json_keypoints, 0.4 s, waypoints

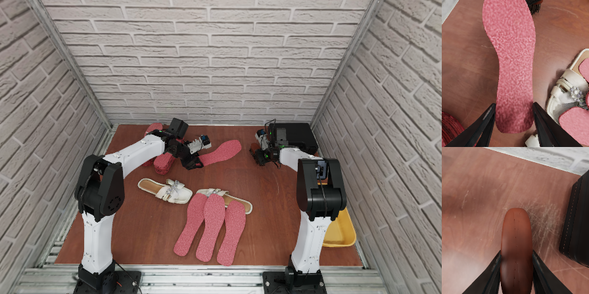R 511 -252 51, 57 23 -79, 37 -93 0, 43. L 442 36 97, 20 -52 -83, -93 -37 2, 56. Camera -52 -57 802, 63 -1 -78, 0 -100 1
{"right": {"points": [443.0, -280.3, 145.6, 499.8, -223.4, 51.2, 523.1, -281.4, 50.9]}, "left": {"points": [418.1, 98.8, 196.3, 406.5, 22.1, 97.3, 476.7, 50.4, 96.1]}}

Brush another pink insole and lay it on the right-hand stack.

{"right": {"points": [442.9, -280.3, 145.8, 502.5, -230.0, 51.5, 520.4, -274.8, 51.2]}, "left": {"points": [434.4, 89.6, 131.8, 410.7, 22.1, 30.1, 472.6, 41.1, 23.8]}}
